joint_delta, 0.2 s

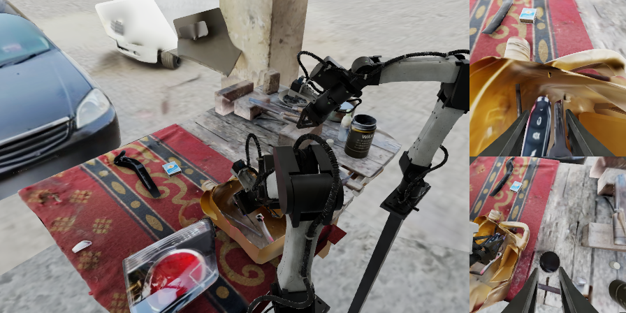R joints 37 83 77 -49 12 18, 320 -115 236, 57 18 -80, 26 -96 -2, 29. L joints -38 93 37 7 -23 -25, 336 131 56, 72 -7 -69, -7 -100 2, 53. Camera -166 640 758, 58 -55 -60, -69 -73 0

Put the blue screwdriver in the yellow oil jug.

R499508497497503497501 L510510470538481503494
